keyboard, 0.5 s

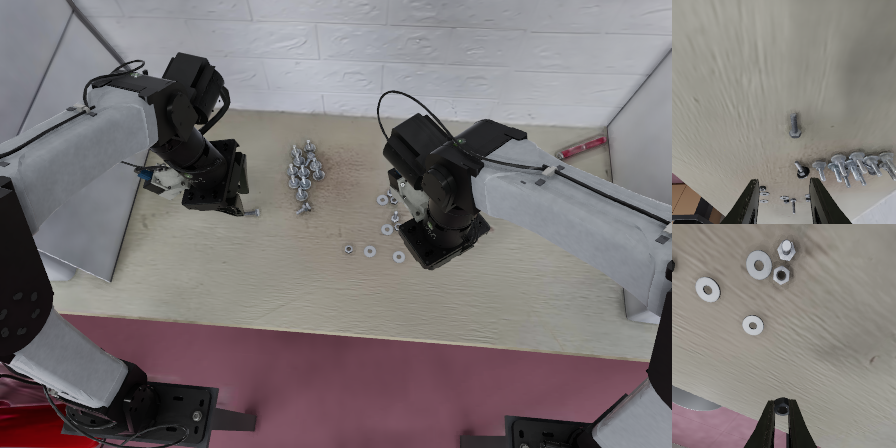R 118 637 240, 0 100 -2, 86 1 50, 11. L -174 631 330, 26 96 -1, 9 -1 100, 38. Camera 703, -4 91 41, 100 4 0

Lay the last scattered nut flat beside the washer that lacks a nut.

R> d4 f33 w4 q1 l1 x5 L> a1 f35 k1 q1 l1 x1
